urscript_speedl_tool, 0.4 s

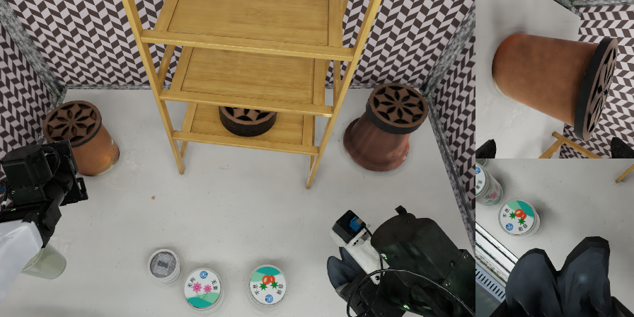R 182 566 117, -28 91 32, 75 0 66, 73. L -383 676 391, -14 57 81, -11 -82 56, 94. Camera 830, -1 86 51, 100 1 0

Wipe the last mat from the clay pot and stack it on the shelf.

speedl(in_tool([0.000, 0.000, 0.000, 0.00, 0.00, 0.00]), a=5) # right
rq_move(168) # right
speedl(in_tool([0.002, 0.036, 0.090, 0.08, -0.01, 0.00]), a=5) # left
rq_move(1) # left
